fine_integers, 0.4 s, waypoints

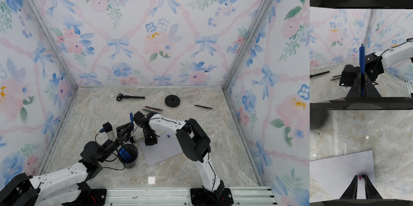R 277 -5 21, 0 0 -100, 98 20 0, 17. L 244 80 269, 69 -68 23, -72 -66 20, 9. Camera -126 -18 888, 63 -1 -78, -1 -100 1
27706,-480,2097,-19882,-24319,7,1701,24433,7993,26900,15222,-4456,17753,884

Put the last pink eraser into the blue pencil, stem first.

27429,-656,1383,-19858,-24340,151,1824,24432,7993,26897,15215,-4463,17749,0
